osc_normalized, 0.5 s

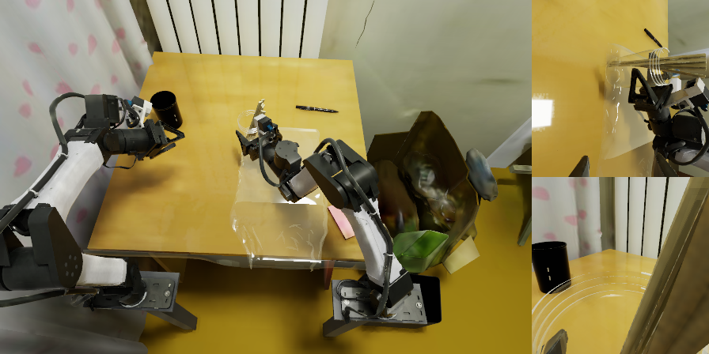R 470 46 96, 79 60 6, 60 -80 0, 76. L 346 226 187, 52 -64 -57, 3 -65 76, 43. Camera -147 -31 841, 51 2 -86, 5 -100 0

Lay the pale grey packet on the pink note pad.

[-0.007, -0.007, -0.014, 0.000, 0.000, 0.000, -1.00, 0.000, 0.000, 0.000, 0.000, 0.000, 0.000, 0.05]
